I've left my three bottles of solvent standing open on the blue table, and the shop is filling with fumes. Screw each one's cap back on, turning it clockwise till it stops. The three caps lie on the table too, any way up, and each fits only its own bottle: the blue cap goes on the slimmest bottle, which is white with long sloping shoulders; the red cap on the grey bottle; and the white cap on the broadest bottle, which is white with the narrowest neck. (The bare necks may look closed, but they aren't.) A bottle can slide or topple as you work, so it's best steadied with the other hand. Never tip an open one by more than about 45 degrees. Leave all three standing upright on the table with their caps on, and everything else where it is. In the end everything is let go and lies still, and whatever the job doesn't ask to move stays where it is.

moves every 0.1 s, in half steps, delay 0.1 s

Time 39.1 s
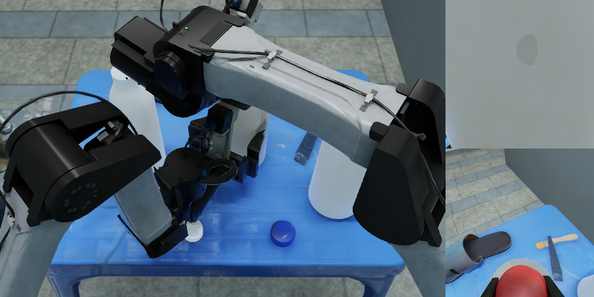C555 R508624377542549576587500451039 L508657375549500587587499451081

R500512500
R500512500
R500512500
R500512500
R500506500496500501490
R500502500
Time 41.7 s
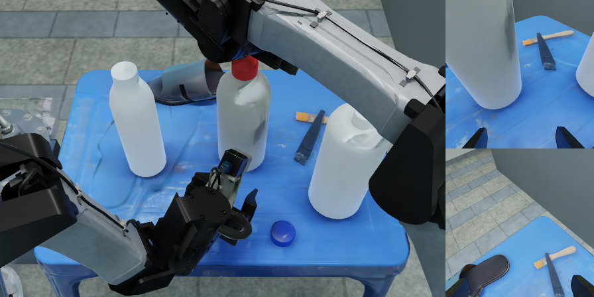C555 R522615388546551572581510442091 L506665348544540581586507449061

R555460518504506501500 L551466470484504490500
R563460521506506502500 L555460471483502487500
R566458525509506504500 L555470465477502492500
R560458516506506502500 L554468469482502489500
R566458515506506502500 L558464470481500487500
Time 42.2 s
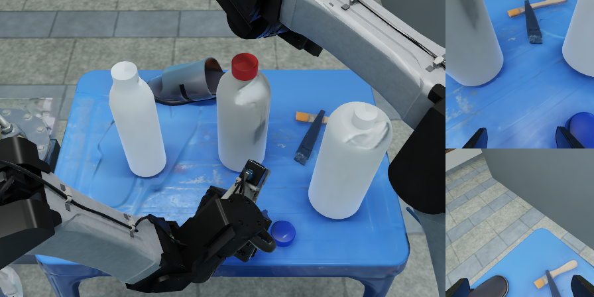C555 R533612396550550571576515436091 L510670341539556573585508447061

R558462517506506502500 L554470467477500492500
R558462515506506502500 L557474463477502492500
R544466507 L552472474483502485500
R536466503506502502500 L546480475485502488500
R531464502507500504500 L538488475483502494500
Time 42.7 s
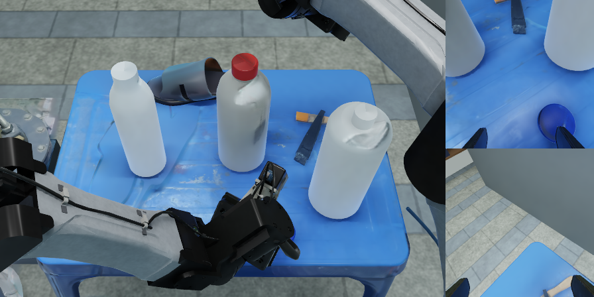C555 R543610401554548569571518432091 L515669336536566566585506448061

R533466500506500502500 L540490473483504495500
R533468498504502501500 L541488478485504494500
R528472497 L540486480487504493500
R524472496504500501500 L537488479487502493500
R521472497 L535488478487502493500
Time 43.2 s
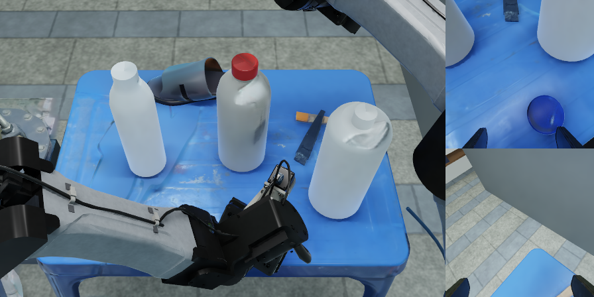C555 R548608404555547569569521431091 L517671332533572561585505448061

R524472496504500501500 L536486480487502493500
R522472495 L534486482489504493500
R517472492 L533484486492504492500
R511472490 L528484487494504492500
R507472489 L528484489494502492500
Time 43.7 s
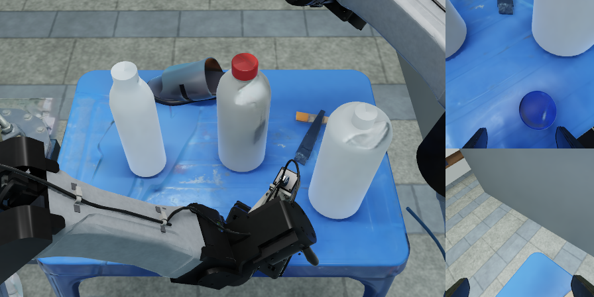C555 R550608405556546569568521430091 L518671331532574559585504448061

R507472489 L528484489496502493500
R507472489 L527484491496504491500
R507472489 L520486493496502493500
R507476489 L512492495
R506484493 L509492498
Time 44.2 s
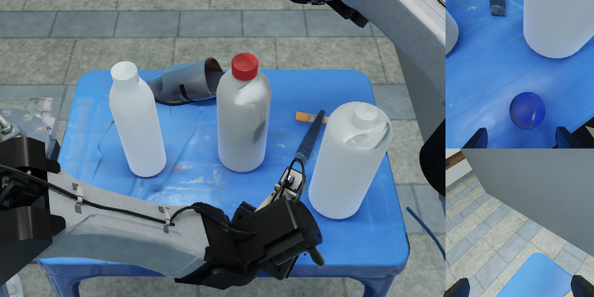C555 R551605404555546570569522431091 L521670330534575557585501447061

R503498497 L502498499
R500508500
R499510502
R499506502
hold
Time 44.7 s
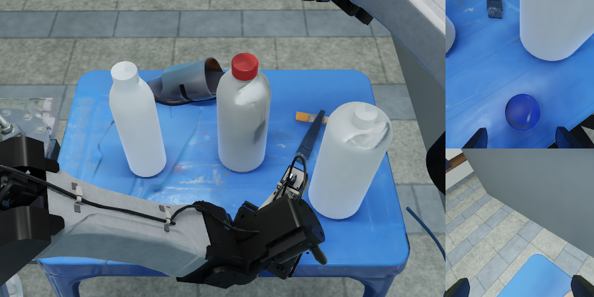C555 R551604403555546570569523431091 L521669329535575556585500447061

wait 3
L504514507
L511528513
L514536518
L509526515
L509516515
L512512518
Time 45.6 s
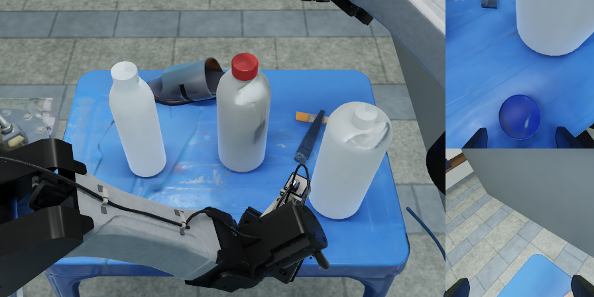C555 R551604404555546570569523431091 L523675330535576556585500447061

L510516519
L505518520
L505516522
L507514522
L507514520
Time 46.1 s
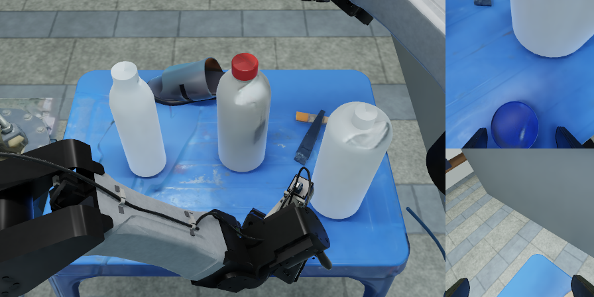C555 R551604404555546570569523431091 L525678331535575555585500447061

L504510518502500499495
L502504517502500499495
L498502516502500501495
L496504515502500501495
L496504514502500501495
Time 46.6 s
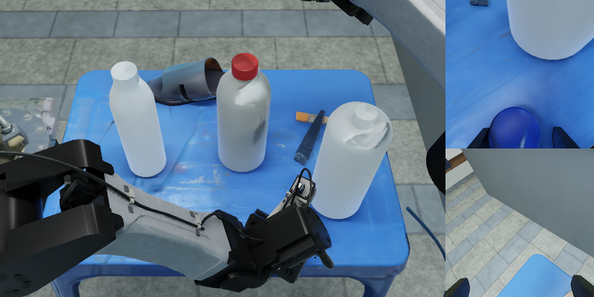C555 R551604404555546570569523431091 L526679331536575556584499446055

L496504514502500501495
L495506511499500502495
L497504505500500500495
L499502502500500500495
L498502499500500500495
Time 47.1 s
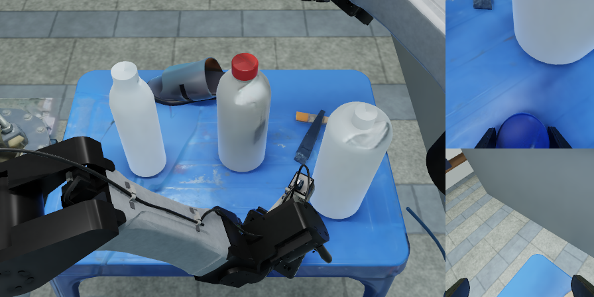C555 R551604404555546570569523431091 L525679333536574556584500446045

L498502499499500502495
L498502499499500502495
L498502499500500500495
L498502499500500500495
L498502499500500500495
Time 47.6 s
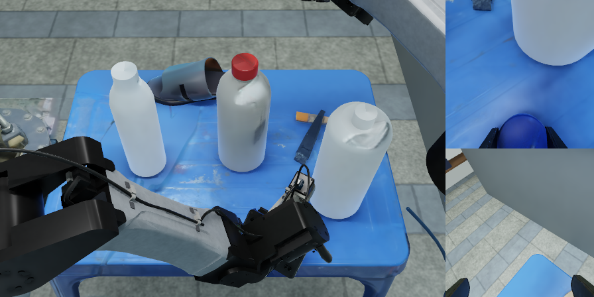C555 R551604404555546570569523431091 L526679333536574556584500446041

L498502499499500502508
hold
hold
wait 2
L499486498
L497470497
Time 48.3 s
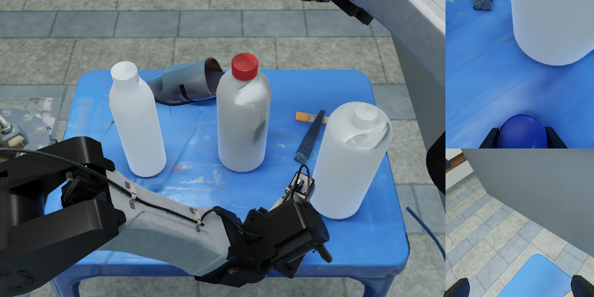C555 R551604404555546570569523431091 L526679333536574556584500446041

L497442495
L497414495
R479504484502494499500 L488396499502494486500
R459508467502486499500 L484382506501490473500
R451500450503480497500 L469388508499486473500
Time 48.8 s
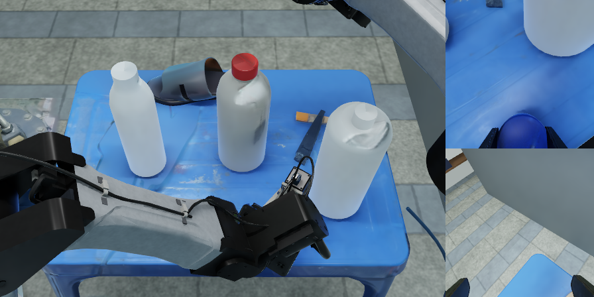C555 R550608404555546570570522432091 L521672332532577555584503446041

R440470437509476498500 L449408507496484476500
R443454433514474502500 L433428503495482480500
R450458437514476502500 L432436501492482481500
R452470438511476499500 L432434501495482480500
R450478439509476496500 L432434501495480480500
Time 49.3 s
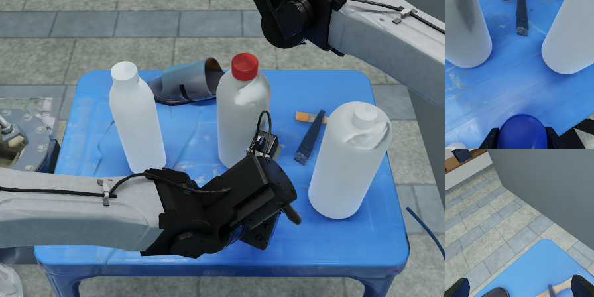C555 R538611395543543579579523444091 L511655334535574557589492455041

R450478439511476497500 L430440500495480480500
R450478437513476497500 L429442502495480480500
R453478436513476497500 L425444501497478481500
R455480436514476495500 L427448502497478481500
R455484435514476495500 L425450501499476481500
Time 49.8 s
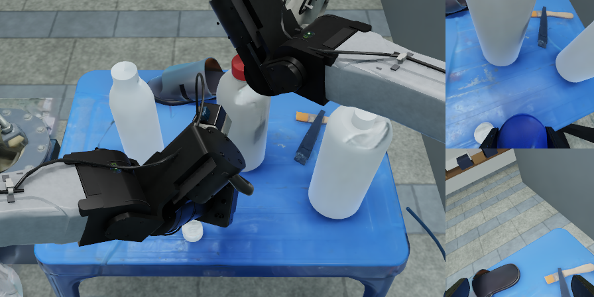C555 R527614386530539587587526458091 L499644335535572559592483466041

R455488435514474493500 L423452503498476483500
R455490435514476493500 L423454503498476483500
R455496435513476491500 L424454505500474484500
R453500434515474491500 L426454506500472485500
R455502436515476491500 L430454507499472487500
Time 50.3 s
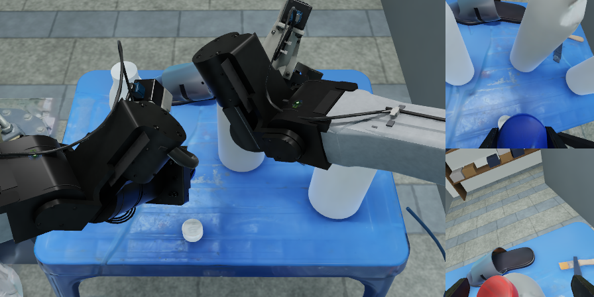C555 R514618373512531594594527479091 L482633337531570564595475482041

R454508440514476487500 L435446512501468488500
R453514444512476487500 L442432518504466486500
R454518447512478485500 L444426523508466486500
R451528452511478482500 L450430526507464489500
R445540457511478480500 L454434527503462495500
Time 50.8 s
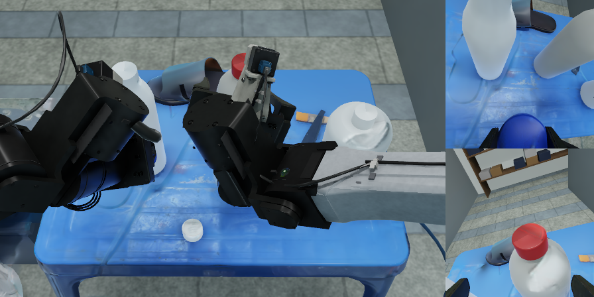C555 R503623363496522598597526498091 L470627339519573566597474500041

R447554464508480477500 L461438529503464497500
R446560469508482475500 L472448536502462501500
R443558475508480477500 L478454538501462504500
R448554478507482479500 L482458539501464504500
R444556483507480479500 L487462540502464507500
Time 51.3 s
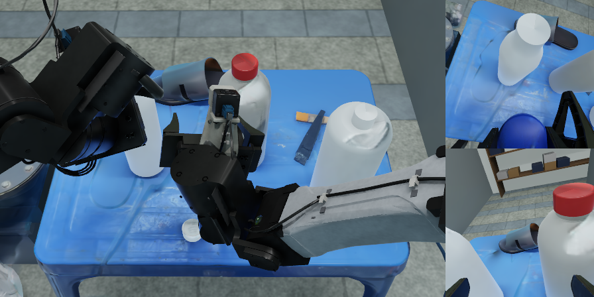C555 R492633358486515598598519510091 L465620343504576564596479519041

R437558488507478481500 L493464544502464507500
R439558488507478481500 L497468543504466507500
R434558493508476484500 L499472543504466509500
R431550496509474488500 L503472542506466510500
R428546498509474490500 L507474545508468508500
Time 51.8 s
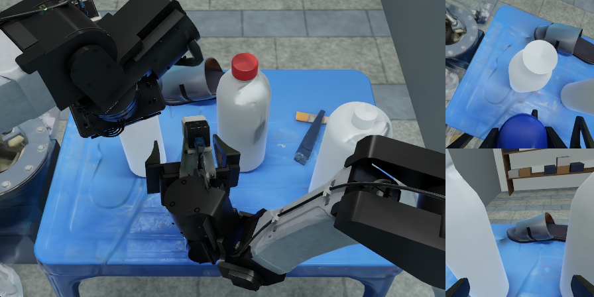C555 R483648358477511597597509522091 L465618351482580557592493539041

R441522497508480494500 L502478533511474505500
R447512498509480496500 L499476529512478503500
R448506501511482499500 L498474524512480503500
R450512501509482498500 L499476527512480503500
R455512499507484496500 L498482522512482503500
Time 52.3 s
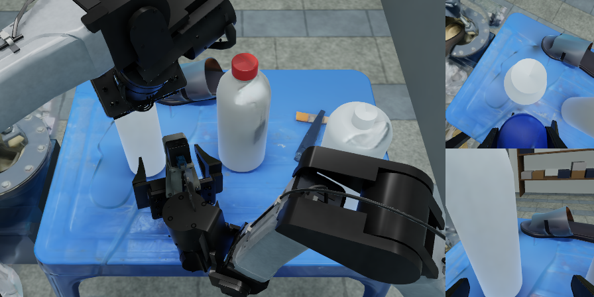C555 R475657358469508595595504531091 L468617357470579553587499550041

R459502498506486500500 L497482520512484503500
R463496501508488502500 L495480517512486503500
R467496502508488502500 L495480517512488503500
R468500502506488500500 L496480515512488503500
R470500503506490500500 L496480515510488503500
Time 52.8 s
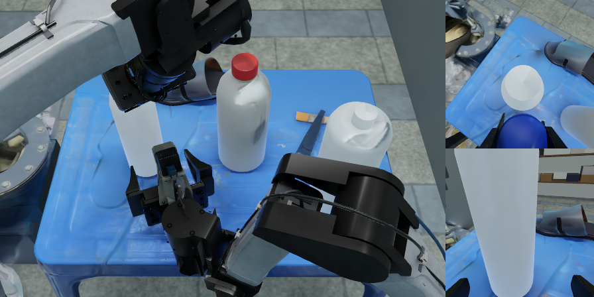C555 R471661358463506593593501537091 L469617359465578552583501556041

R470494503506490502500 L496482515510490503500
R474490504503492503500 L495484511510492501500
R479486503503494503500 L492484508510494503500
R481482503503496505500 L490484506510494503500
R483484502503496505500 L492484506510496503500
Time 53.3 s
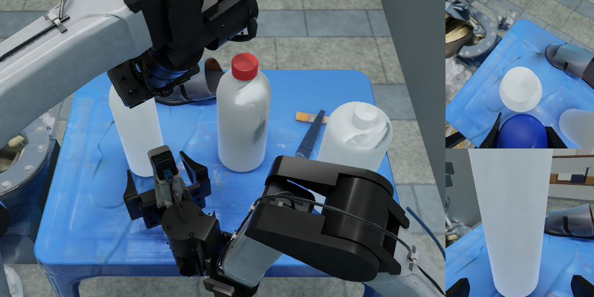C555 R470663358461505592592499540091 L469616361462577551581501558041

R483486502503496505500 L492484506508496500500
R483486502503496503500 L495486505506496500500
R487488501 L495490503
R492492500 L498494501
R496496501
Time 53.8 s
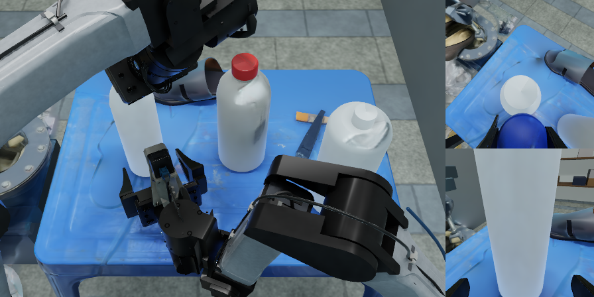C555 R468661358459504591591500541091 L469614361461575553580500560041

R498496501
hold
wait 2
R495500519 L497502503
R488498538 L494502507500498500500
R483502551 L491502512498496499500
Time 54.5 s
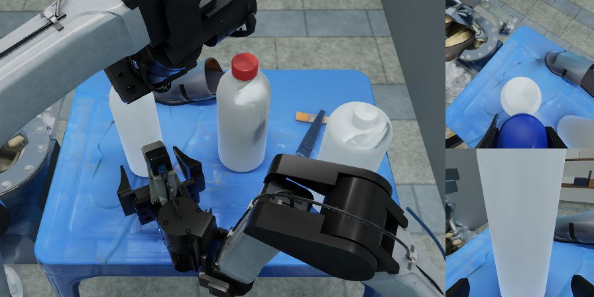C555 R467660360459502591591501541091 L468614362461575553580499560041

R479506550 L490502516498494499500
R477508541 L489506520498492499500
R479506534 L487508519496492499500
R483506525 L487508519496492499500
R487508517 L489508518496492499500
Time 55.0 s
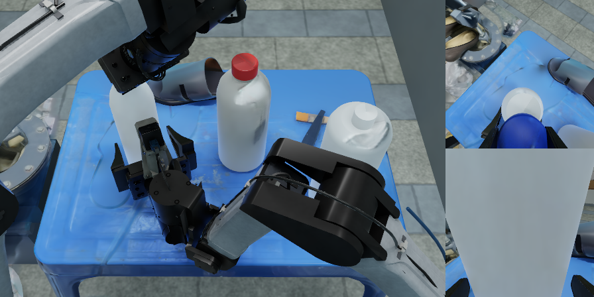C555 R463660370460502591592501540091 L465614366458575551576499565041

R492510508 L492508516497494497500
R495510503 L494508515497494497500
R498508499 L495508511497494497500
R498508499 L498508508495496497500
R498508499 L501510504
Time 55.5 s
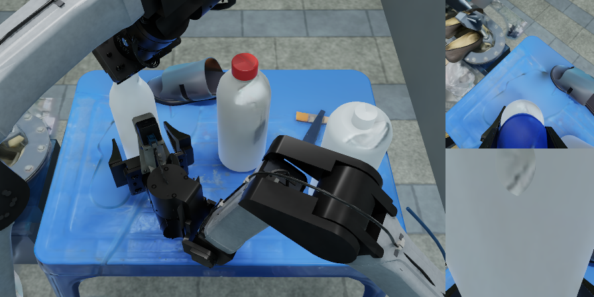C555 R462660372459502591591501541091 L462614369455575548572499569041

R498508499 L503510503
R500506500498500499460 L506510500
R500504500498500499460 L506510500
R500502500500500500460 L506508500
R500502500500500500460 L506508500
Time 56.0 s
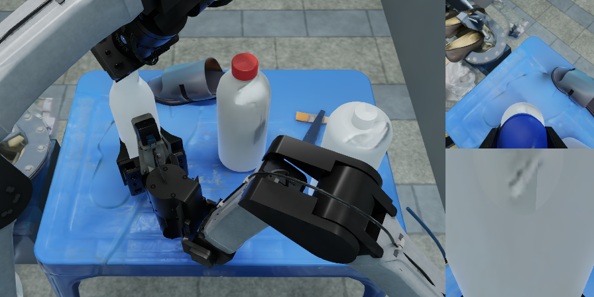C555 R462660372459503591591501541064 L461614370455576547572500570041

R500504500500500500460 L506508500
R500502500500500500460 L504506499
L502514499
L500526500
L499536498
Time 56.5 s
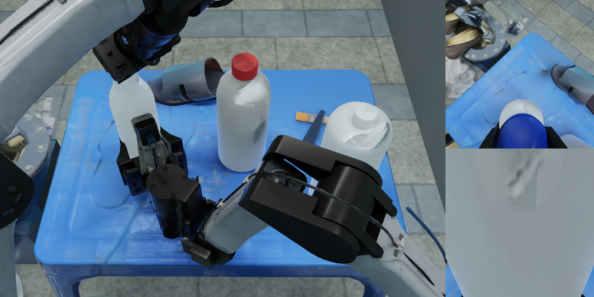C555 R462660372459503591591501541064 L462616370456577546572499570041

L496532493
L497522495
L497512495
L496516493
R501502498 L496522493
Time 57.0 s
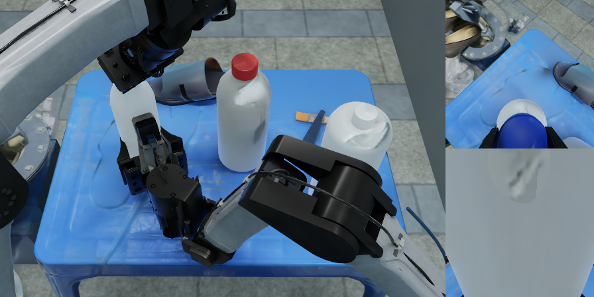C555 R462660372459503591591501541064 L462621370456577546572500570041

L496522493
L498520493
L498522493
L498520493
L498520493
L500520494497516503500
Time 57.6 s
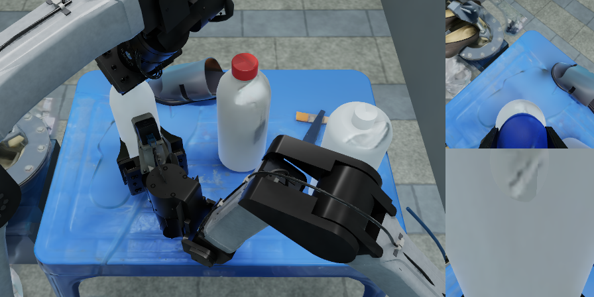C555 R462660372459503591591501541064 L462621370456576547572498570041

L501520496495534503500
L502520494492546506500
L502520494490552508500
R502504499 L502520494488556507500
L500520492488558507500
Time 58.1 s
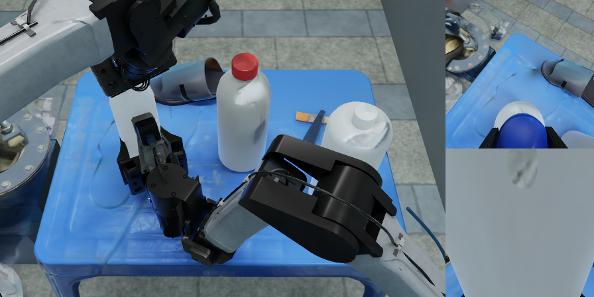C555 R462660372458503591591501542064 L462621371468574559585496552041

L500520492488560507500
L500520492487562509500
L501520490489562510500
L501520490489562510500
L501520490491562510500
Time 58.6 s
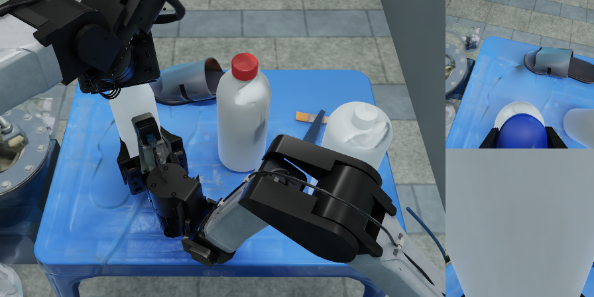C555 R462660372458503591591500542064 L463621371490574566598496519041

L501520490493562511500
L501520490493562511500
L501520490493562511500
L503520490496564509500
L503520490496564509500
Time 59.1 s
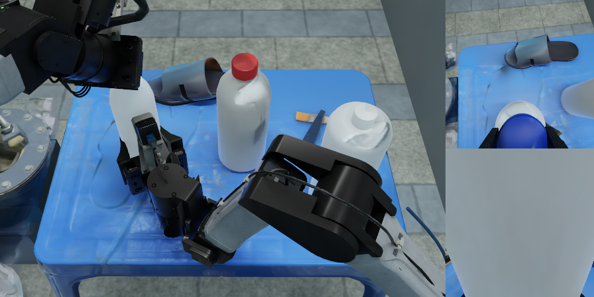C555 R462660372458502591591500542064 L463621372514575565598497483041

L501520488498562508500
L501520488498562508500
L501520488498562508500
L503520488498564508500
L503518490500564508500
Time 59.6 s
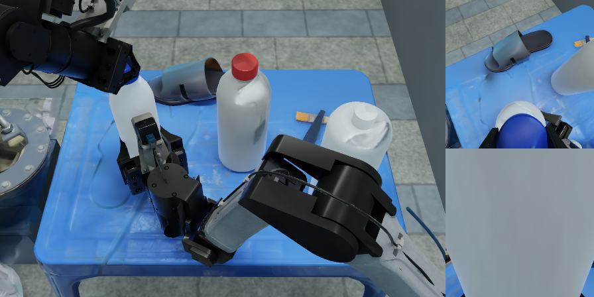C555 R462660372458502591591500542064 L464621371536575556586497449041

L504516491499566510500
L503516490502568509500
L502516492504568509500
L502516492504568507500
L502514492504566507500
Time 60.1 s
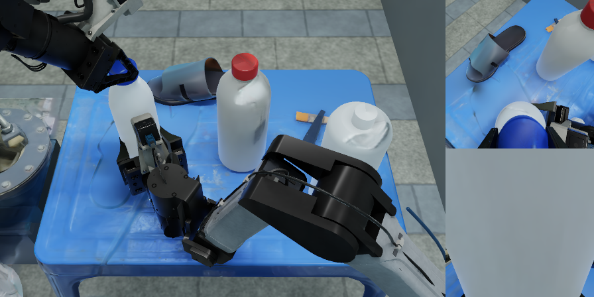C555 R462660372458502591591499542064 L464621371553575539562497422042

L502514494505566505500
L502514494507566504500
L501512496510566503500
L503514497510568503500
L503514497512568501500
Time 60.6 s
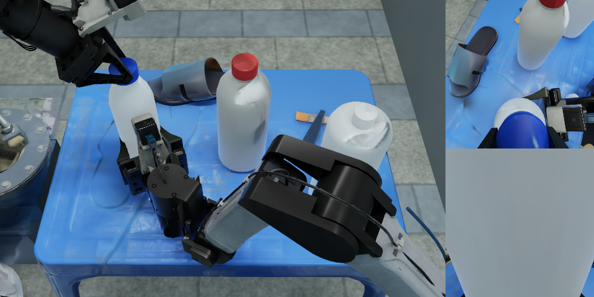C555 R462660372458502591591500542064 L464621370562577517532495405042

L503514497512568501500
L502512499510550501500
L504512499509532498500
L502510499506518500500
L502510499504512501500
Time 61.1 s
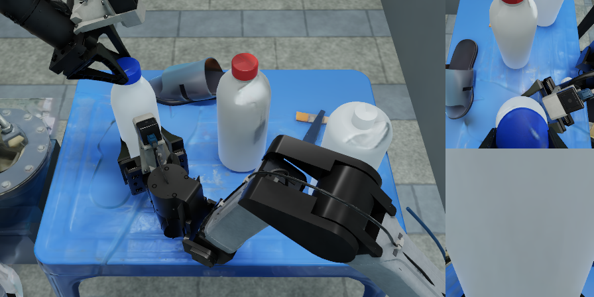C555 R462660372459502591591501541064 L464622370565576501504499400041

L502510499502508501500
L501510498501508502500
L501510498499506502500
L501510498
L501508498
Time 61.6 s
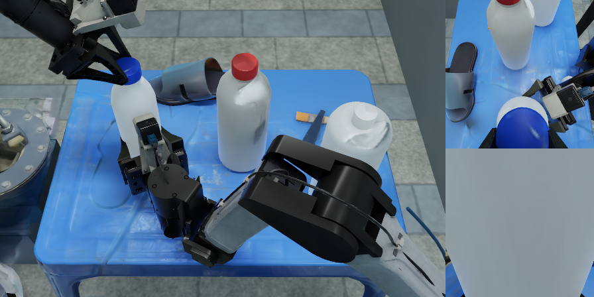C555 R462660372459502591591501541064 L464622370566575500500501400041

L498508499
L498508499
L498508499
L498508499
L498508499
L498506499
L498506499
L498506499
L498506499
L498506499
L498506499498498501540
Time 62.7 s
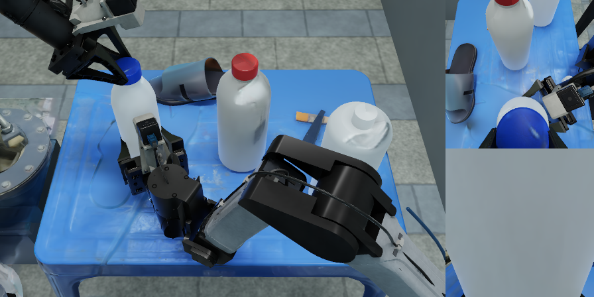C555 R462660372459502591591501541064 L464622370566575500499501400041

L498506499498498501540
L503496497499498498527
L507478496503498495509
L507476496504498493500
L507476496504498493500
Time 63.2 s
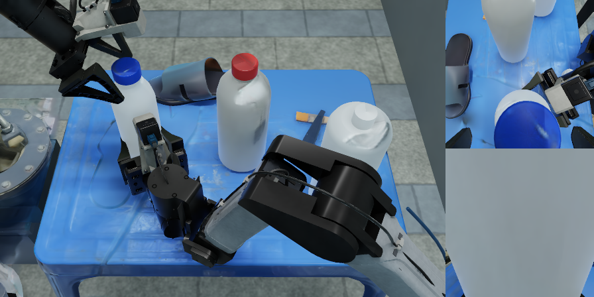C555 R462660372459502591591501541064 L463626371562578498499498400088

L507476496504498493500
L507478496503498495500
L507480498503482495500
L508484500501466496500
L509488498497454497500
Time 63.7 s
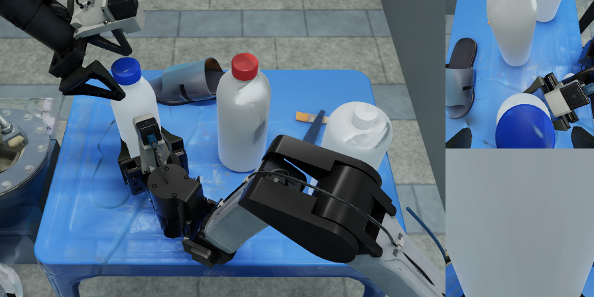C555 R462660372459502591591501541064 L463623371564576503503502400088

L509492496492448498500
L505498497487444501500
L502504501485440502500
L497510503487456503500
L493514504488470505500
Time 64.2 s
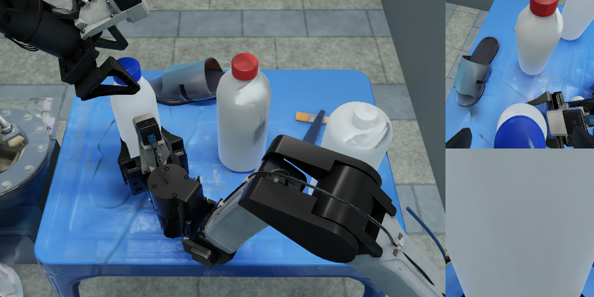C555 R462660372459502591591501541064 L466620370564574522530503405088

L492516508492484506500
L494514509496490507500
L496512507498496506500
L496510507500496506500
L498510508
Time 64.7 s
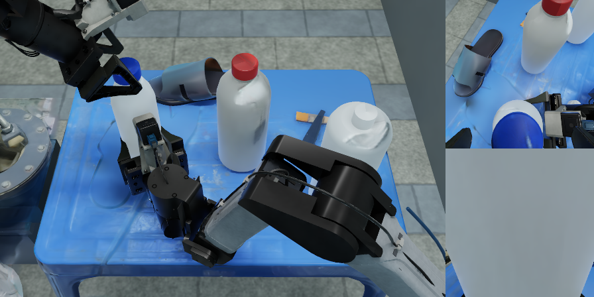C555 R462660372459502591591501541064 L465620370560575526541498409088

L498508506
L499506504
L499504502
L499504502
hold
